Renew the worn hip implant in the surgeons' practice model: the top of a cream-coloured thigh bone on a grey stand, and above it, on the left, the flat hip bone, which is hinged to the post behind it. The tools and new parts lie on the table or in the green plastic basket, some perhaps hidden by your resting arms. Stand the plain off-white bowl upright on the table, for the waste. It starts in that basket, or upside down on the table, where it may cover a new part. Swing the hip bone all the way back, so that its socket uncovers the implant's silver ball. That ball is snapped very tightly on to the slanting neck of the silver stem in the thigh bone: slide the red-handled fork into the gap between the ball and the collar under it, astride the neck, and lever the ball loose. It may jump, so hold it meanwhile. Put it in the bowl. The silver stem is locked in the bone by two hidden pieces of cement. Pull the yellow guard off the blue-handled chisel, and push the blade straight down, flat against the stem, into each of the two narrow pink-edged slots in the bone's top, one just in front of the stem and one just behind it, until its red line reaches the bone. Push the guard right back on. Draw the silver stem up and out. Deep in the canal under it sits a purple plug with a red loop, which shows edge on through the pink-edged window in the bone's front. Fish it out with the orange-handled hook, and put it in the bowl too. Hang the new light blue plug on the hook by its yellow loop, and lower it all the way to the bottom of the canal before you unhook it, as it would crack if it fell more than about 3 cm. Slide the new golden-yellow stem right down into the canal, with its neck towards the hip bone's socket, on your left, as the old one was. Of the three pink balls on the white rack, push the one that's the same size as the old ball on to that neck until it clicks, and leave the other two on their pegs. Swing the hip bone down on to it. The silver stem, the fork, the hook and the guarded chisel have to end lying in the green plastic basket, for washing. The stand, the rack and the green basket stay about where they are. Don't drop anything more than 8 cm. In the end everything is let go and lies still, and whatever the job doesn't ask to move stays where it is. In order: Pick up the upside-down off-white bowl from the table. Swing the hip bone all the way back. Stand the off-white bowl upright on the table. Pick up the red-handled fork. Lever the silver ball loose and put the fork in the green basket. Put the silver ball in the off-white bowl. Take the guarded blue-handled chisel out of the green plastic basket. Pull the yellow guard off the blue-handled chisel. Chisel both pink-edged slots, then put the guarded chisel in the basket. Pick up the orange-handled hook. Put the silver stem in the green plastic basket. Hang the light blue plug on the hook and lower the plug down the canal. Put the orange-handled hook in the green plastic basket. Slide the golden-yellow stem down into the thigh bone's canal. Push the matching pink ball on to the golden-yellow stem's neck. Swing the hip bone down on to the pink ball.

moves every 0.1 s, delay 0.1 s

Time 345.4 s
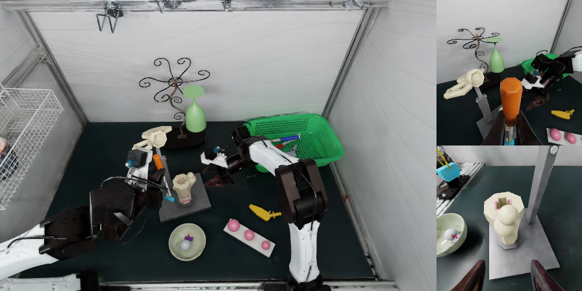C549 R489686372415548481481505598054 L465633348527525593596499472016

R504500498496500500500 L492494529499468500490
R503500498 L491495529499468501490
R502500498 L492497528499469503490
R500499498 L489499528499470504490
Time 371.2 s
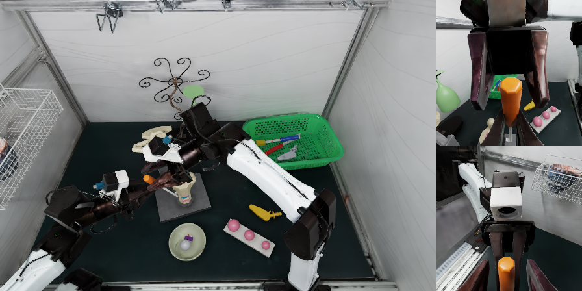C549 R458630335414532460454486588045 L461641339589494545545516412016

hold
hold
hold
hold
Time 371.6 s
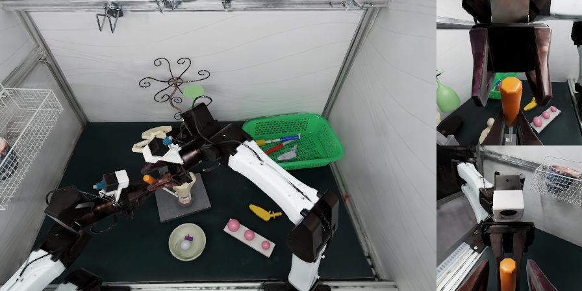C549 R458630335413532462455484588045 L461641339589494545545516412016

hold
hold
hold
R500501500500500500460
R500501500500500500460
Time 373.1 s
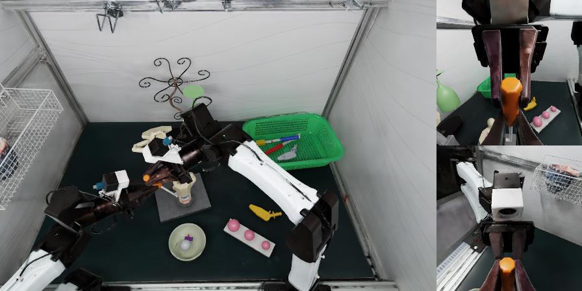C549 R458630335413532462455485588016 L461641339589494544545516412018

L500499500500500500520
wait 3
L500500499
L500501498499501500500
L496504492498503500500
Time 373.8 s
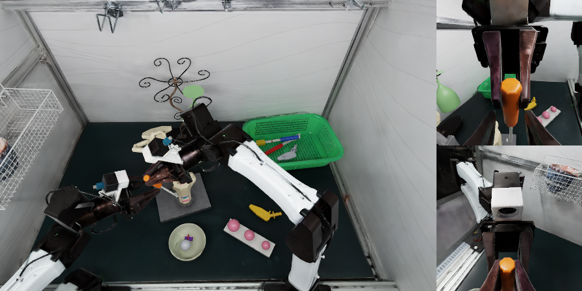C549 R458630335413532462455485588016 L461640339589494544545516412038

L492507487496506501500
L482514485495505502500
L476523484493504504500
L476536492490501507500
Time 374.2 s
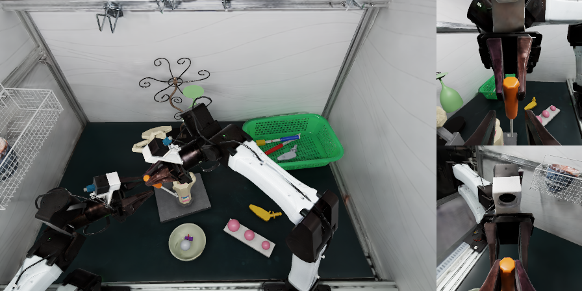C549 R458630335413532462455485588016 L455639337589493545545518413038

L480547501487499509500
L488547505486499508500
L493547506487500508500
L497543506488500507500
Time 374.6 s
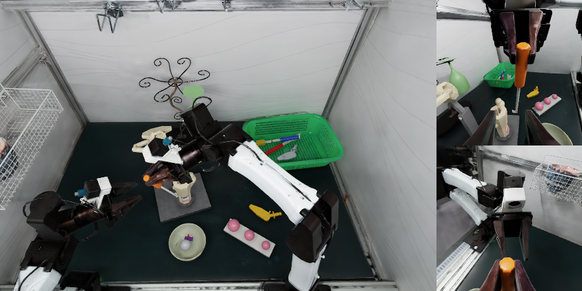C549 R458630335413532462455485588016 L448648338587502550549514414038

L498541507489500507500
L498538507489499506500
L498533506491499506500
L498527505493499504500
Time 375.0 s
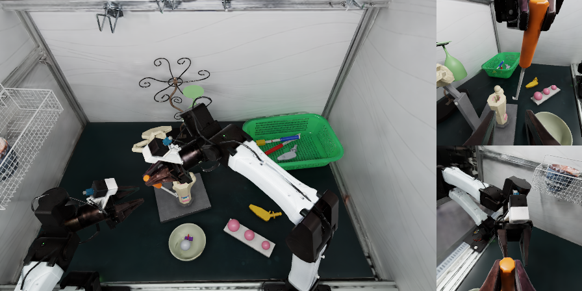C549 R458630335413532462455485588016 L447655339586510550549510413038

L498525505493499504500
L498524504494499503500
L498523504494499504500
L498523504494498503500
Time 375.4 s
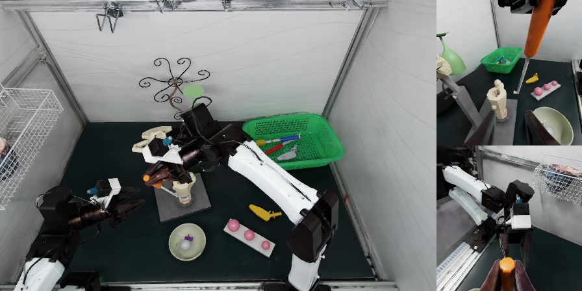C549 R458630335413532462455485588016 L446659341586514550549509413038

L498523504494498503500
L499521503494499503500
L499518502495499503500
L499516501495499502500
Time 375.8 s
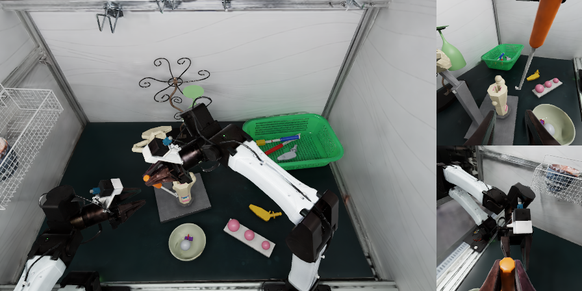C549 R458630335413532462455485588016 L446661342585516550550508414038

L499513500496500502500
L500512500496500501500
L500512500496500501500
L500510499497500501500
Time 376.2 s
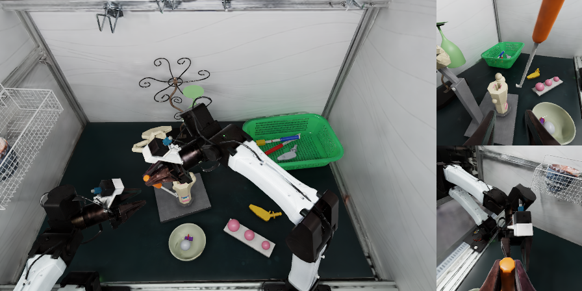C549 R458630335413532462455485588016 L446663342585518550550507414038

L500508499
L500505499
hold
hold
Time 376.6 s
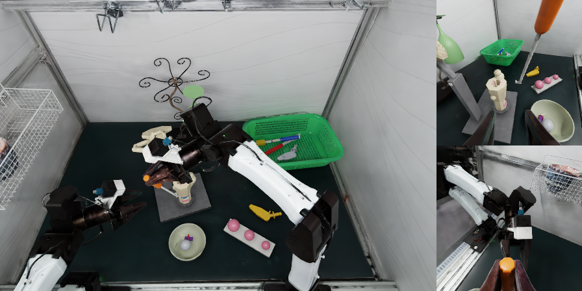C549 R458630335413532462455485588016 L446665342584520550550505414038

hold
hold
R508507505501501496490
R517514510502502492490
R527519518504505489490
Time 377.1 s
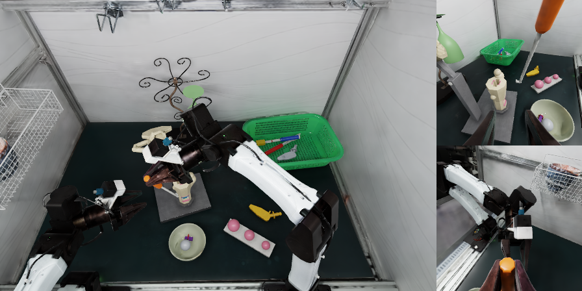C549 R459631335414535462455485588016 L446665342584520550550505414038

R533523526505506487490
R532525526504506486490
R531525527504506486490
R530528529504506486490
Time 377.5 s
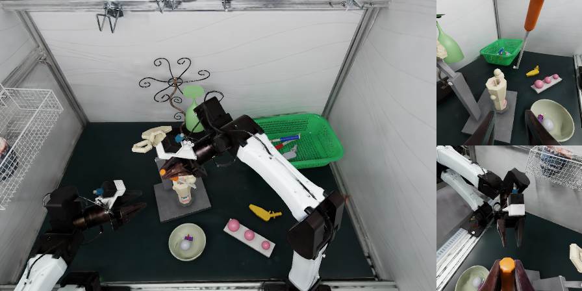C549 R468633342415543471460482590016 L446665342584520550550505414038

R531531533504507485490
R522527525502505488490
R522525524502505489490
R524525526503505489490
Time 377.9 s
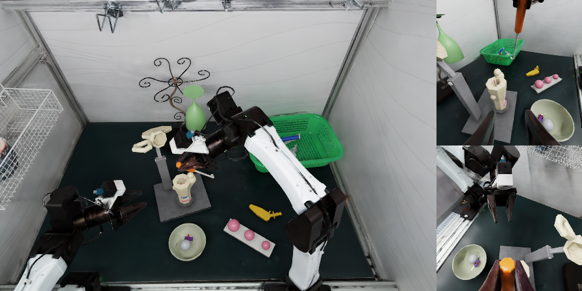C549 R476637351418554481465480592016 L446665342584520550550505414038

R528526532504506488490
R522523527502505490490
R522525527502505490490
R524526527502505489490
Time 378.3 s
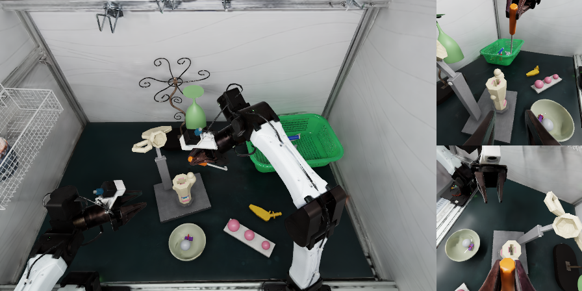C549 R484642359422562490470477593016 L446665342584520550550505414038

R528527533503506488490
R523523527502505491490
R524524526502505491490
R525525526502505490490
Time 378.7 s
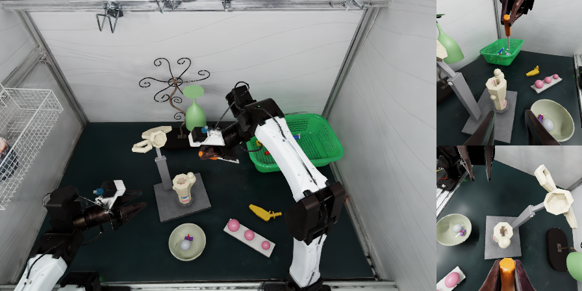C549 R491646368427568499475474593016 L446665342584520550550505414038

R529528532503506489490
R523526526501505491490
R524526527501505491490
R525526529503505491490
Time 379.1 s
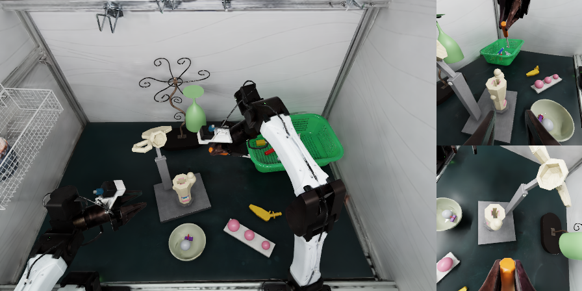C549 R498650375432573507478472593016 L446665342584520550550505414038

R529528534504506490490
R524525528502505492490
R524528528501504492490
R525529529502504491490
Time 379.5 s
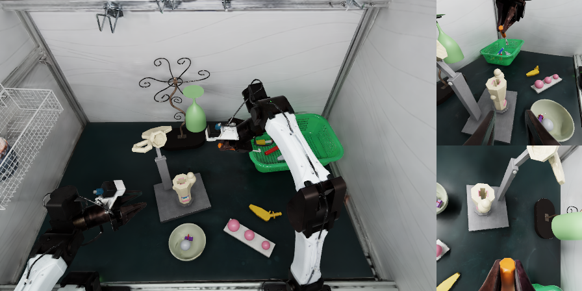C549 R504653382437577514482468593016 L446665342584520550550505414038

R529532533502505490490
R525527527502504492490
R526527527502504492490
R527528527502504492490
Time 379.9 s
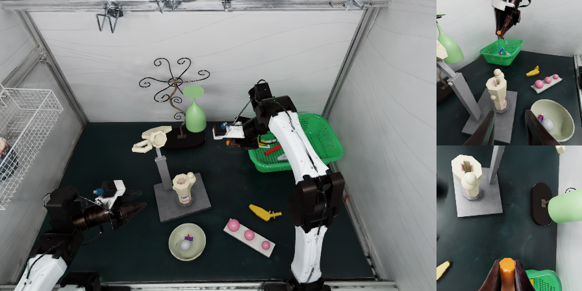C549 R512659390444580521484465592016 L446665342584520550550505414038

R531533531501505491490
R525531525500504493490
R526532525499504493490
R527531525500504493490
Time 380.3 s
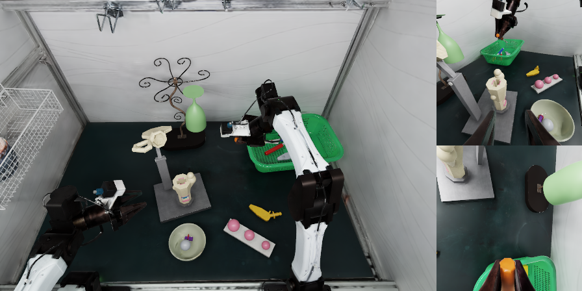C549 R518663397450582526487463592016 L446665342584520550550505414038

R531534528500504492490
R536537532500505491490
R537537532500505491490
R536534532501505492490
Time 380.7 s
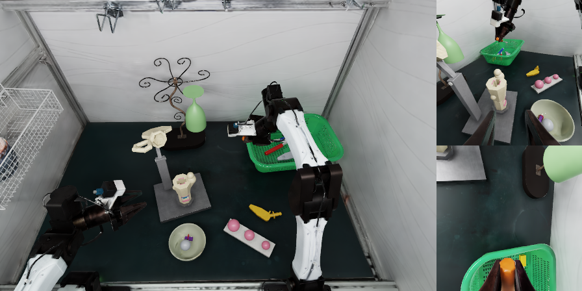C549 R526670404456585530489462592016 L446665342584520550550505414038

R536531531502504492490
R536530531502504492490
R535530531502504492490
R526525522501503494490
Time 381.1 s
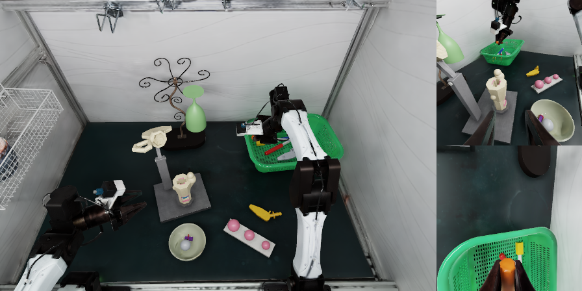C549 R537678414465587535492460591016 L446665342584520550550505414038

R523524519500502495490
R521522517500502495490
R522523518500502495490
R522524516499502495490
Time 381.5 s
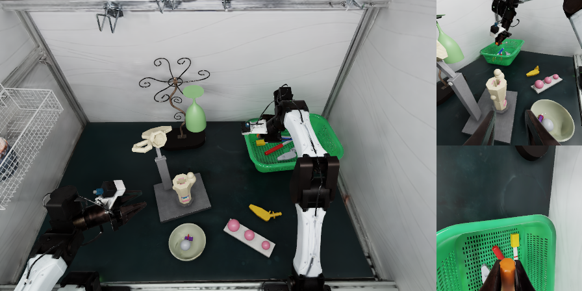C549 R542681418468587537493458591016 L446665342584520550550505414038

R520522514498502496490
R515519511498501497490
R513517508498501497490
R512518506498500497490
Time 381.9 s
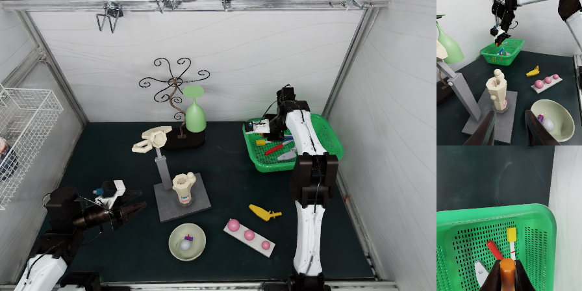C549 R546684422472588539494458590016 L446665342584520550550505414038

R512518507498501497490
R513519508498501498490
R514520508498501498490
R513519507498501498490
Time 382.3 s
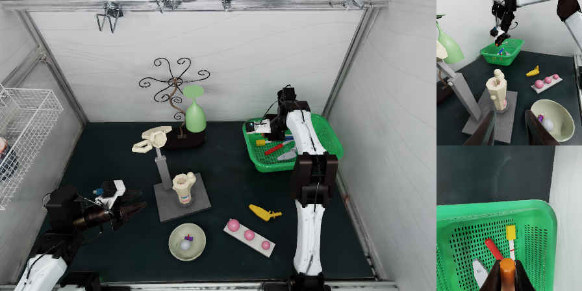C549 R548685424473588540494457590016 L446665342584520550550505414038

R510517505498500498490
R508515504
R506514504
R506514504
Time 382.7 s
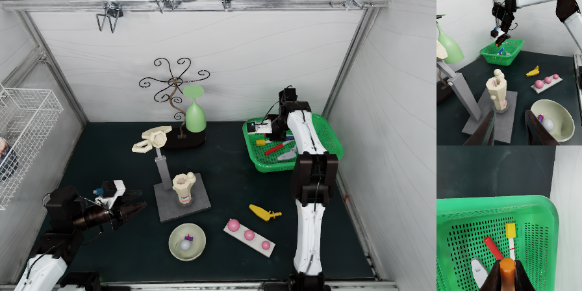C549 R549686424473588540494457590016 L446665342584520550550505414038

R506514503497500499490
R506514501497501499490
R505509499
R502503498
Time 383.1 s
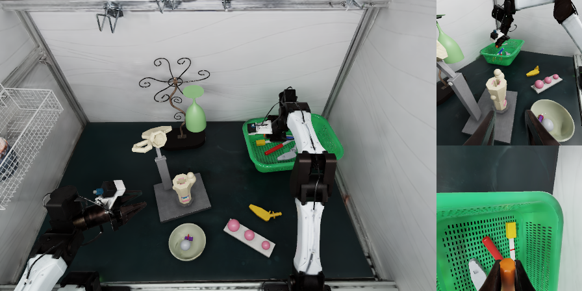C549 R550689425474588539494458591016 L446665342584520550550505414038

R500501498
R499501498
R499501498
R499501498
R499501498
hold
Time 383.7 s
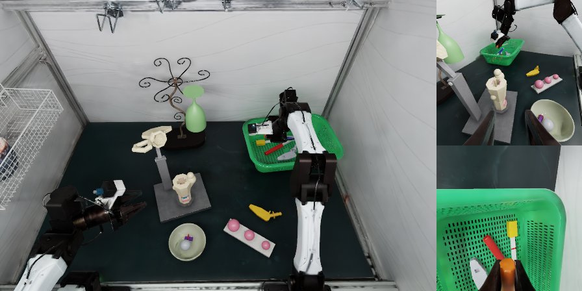C549 R550689425475589538494459591016 L446665342584520550550505414038

hold
R504503501499505500490
R510504503499510500490
R519509506497517499490
R527514508496523499490
R533518510496527499490
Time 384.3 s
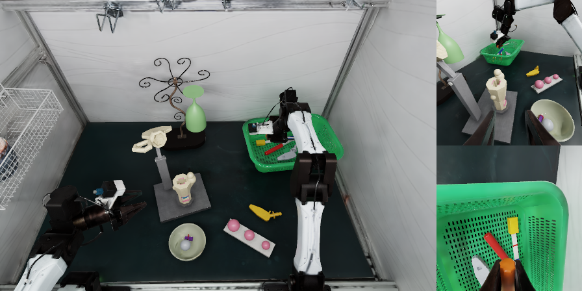C549 R553691426480590538502462592016 L446665342584520550550505414038

R536518512496528499490
R534515515499527499490
R532513518501525499490
R524517514501519500490
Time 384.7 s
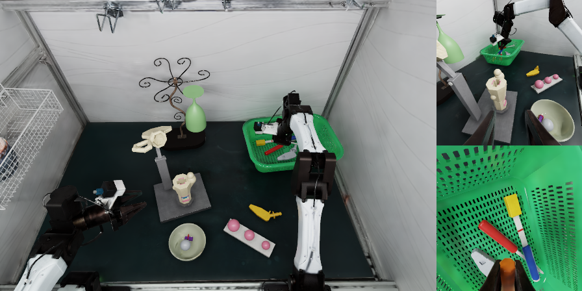C549 R563698428491593536524466591016 L446665342584520550550505414038

R517518513502514500490
R512518511503510500490
R507516509503507500490
R505516507502505500490
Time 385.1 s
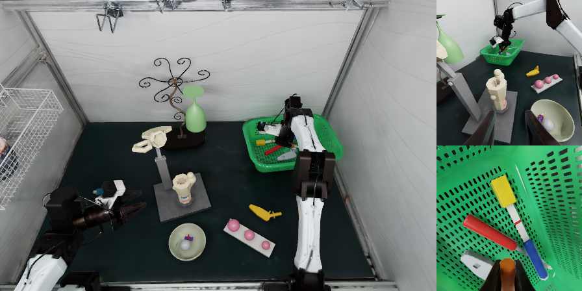C549 R566704430495593537533466588016 L446665342584520550550505414038

R504513506502503500490
R503513506502503500490
R503514504
R503511504
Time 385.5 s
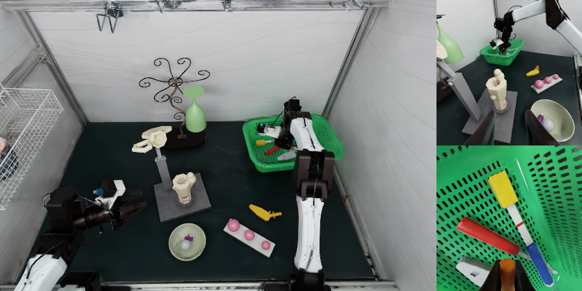C549 R567706431496593538534466588016 L446665342584520550550505414038

R502511503
R502510502501502501490
R502509501
R502505503
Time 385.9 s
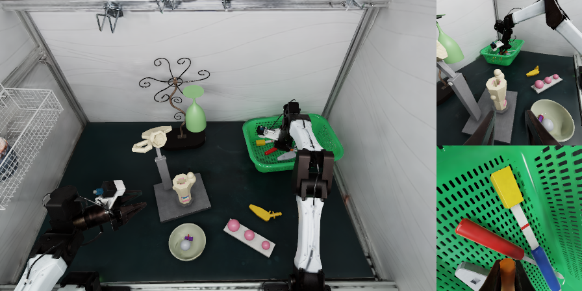C549 R567709430496593537534467588016 L446665342584520550550505414038

R502502504
R502502504
R502502503
R502502503
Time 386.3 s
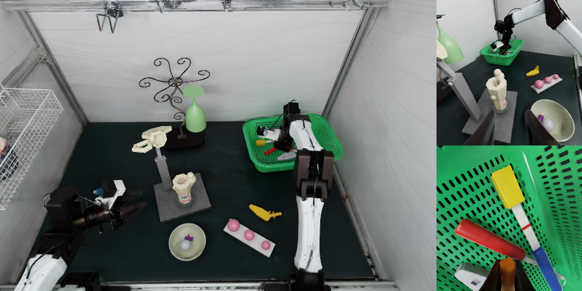C549 R567709430496593537534466588016 L446665342584520550550505414038

R502503502
R501503501
R500503500
R499501500
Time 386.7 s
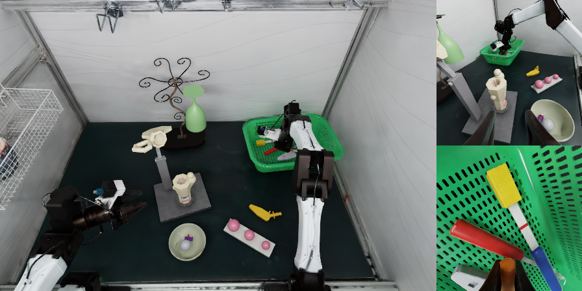C549 R567710431496592538536465587016 L446665342584520550550505414038

hold
hold
R499501500499500500517
R499501500499500500517
R499500500499500500515
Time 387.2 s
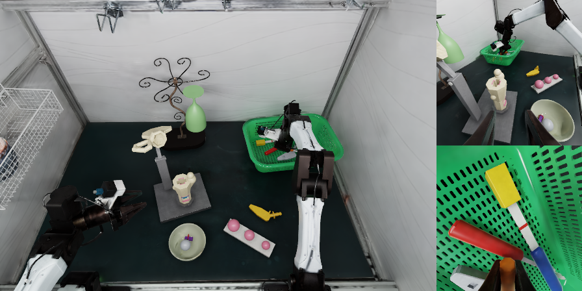C549 R567710431496592538536466587024 L446665342584520550550505414038

hold
R500496501
R499496500
R499498499
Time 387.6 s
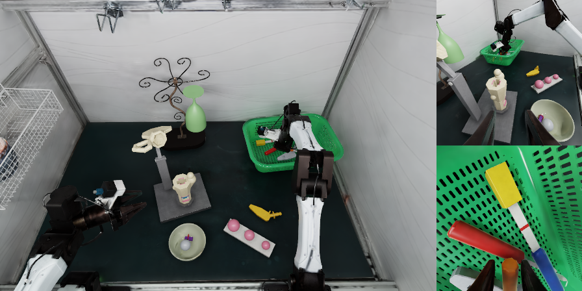C549 R567710431496592538536466587032 L446665342584520550550505414038

R499499497
R500494493
R501488490498500500500
R501476482497504501500
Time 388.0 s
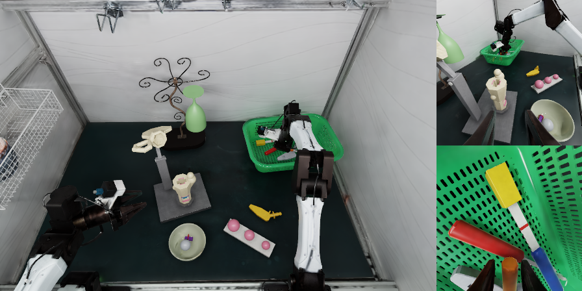C549 R567710431496593537536467587032 L446665342584520550550505414038

R502462477498508501500
R501451474499514502500
R501443472500520502500
R501447470500524502500
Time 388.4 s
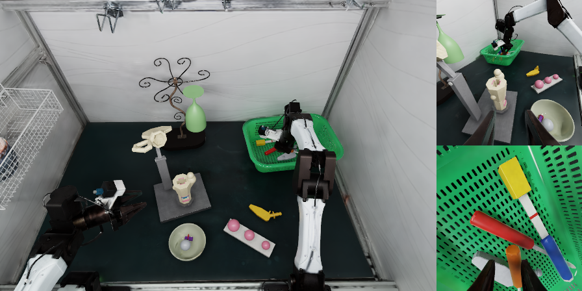C549 R568703424498595533546472584032 L446665342584520550550505414038

R502457467498527502500
R500467464496528503500
R499471464495528503500
R499473464495529502500
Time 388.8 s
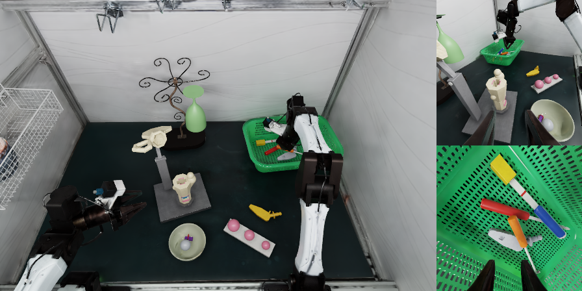C549 R568694416503596529567477571032 L446665342584520550550505414038

R499472465496529502500
R498473464497529501500
R498475464497529501500
R498477465497529501500
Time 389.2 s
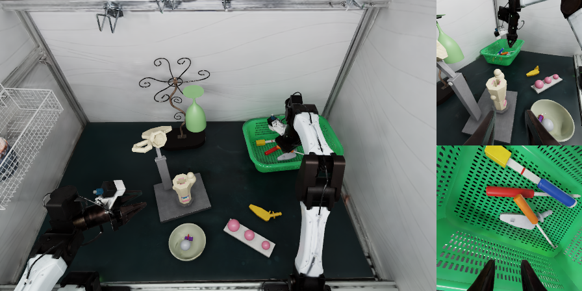C549 R568690409508597522582481553032 L446665342584520550550505414038

R498479466497529501500
R498483466497529501500
R497485465497529500500
R497486465498529500500
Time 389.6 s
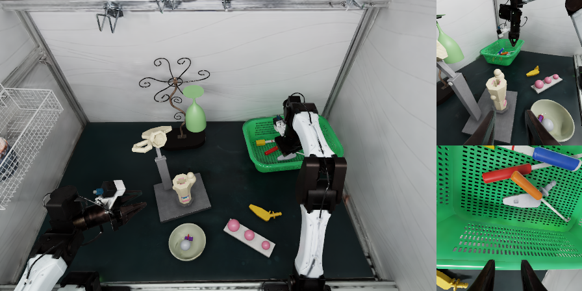C549 R567688401511598514595485526032 L446665342584520550550505414038

R496487466498529500500
R496489468499529500500
R497490469499529500500
R496493469499529500500
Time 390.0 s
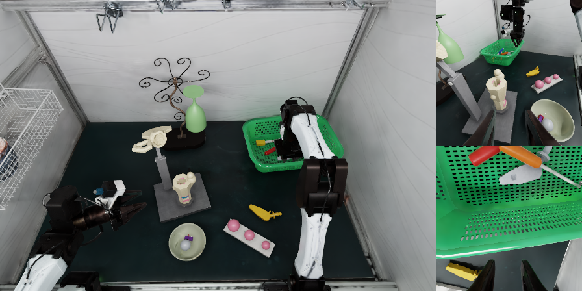C549 R565688394513599507599487503032 L446665342584520550550505414038

R496494469499529500500
R495496470499529500500
R494496471499529500500
R493498472499529501500
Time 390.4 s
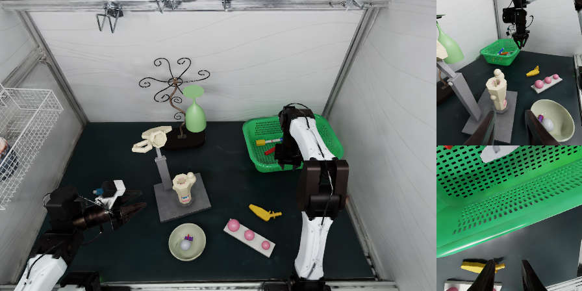C549 R564690386513599499596488475032 L446665342584520550550505414038

R492499472499529502500
R492500472499529502500
R492501472499529502500
R492502473500529503500
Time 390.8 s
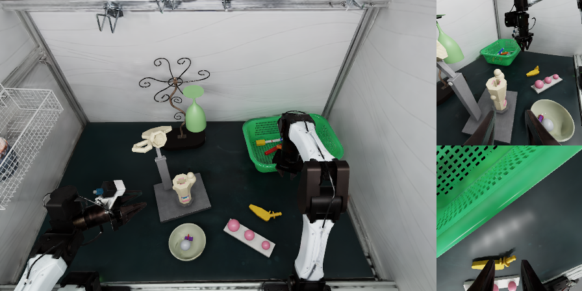C549 R563693378509599490584487447032 L446665342584520550550505414038

R492503475500529503500
R492503478501528503500
R492504480501528503500
R492504480501528504500
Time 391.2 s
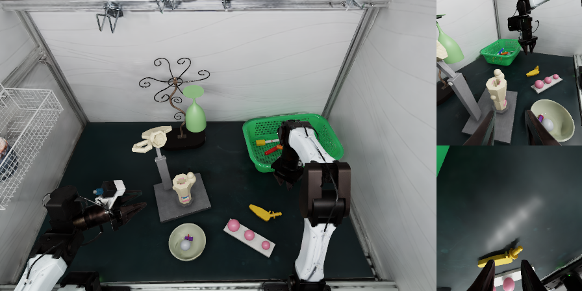C549 R560698371503599484567486427032 L446665342584520550550505414038

R492504480501528504500
R493504480501527504500
R494505480500527504500
R494505481500526504500
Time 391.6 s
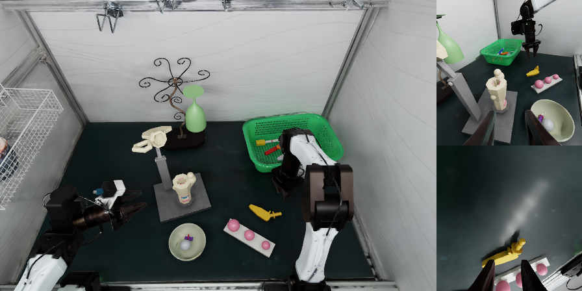C549 R558702365495598481546485412032 L446665342584520550550505414038

R495504483500524504500
R496501487501519503500
R496500490501517502500
R496499491502515502500
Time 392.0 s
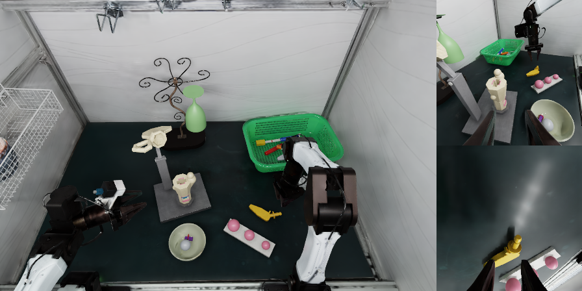C549 R557705361488597480527484405032 L446665342584520550550505414038

R497499490501514502500
R498499489501512502500
R499498490501510502500
R499498488501508501500
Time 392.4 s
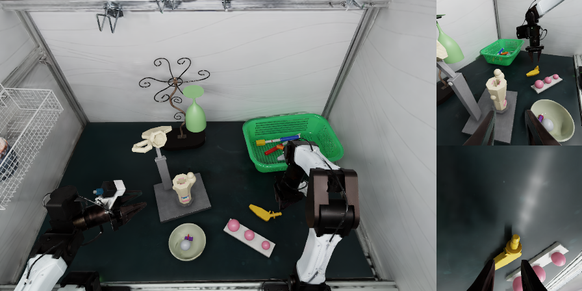C549 R556706359484597480516483403032 L446665342584520550550505414038

R500497490501506501500
R500495492501504500500
R501494494
R501494494
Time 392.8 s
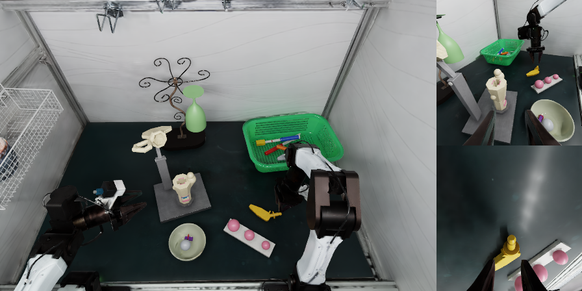C549 R556707358482596480511482402032 L446665342584520550550505414038

R501494494
R502494494
R501495495
R501497496
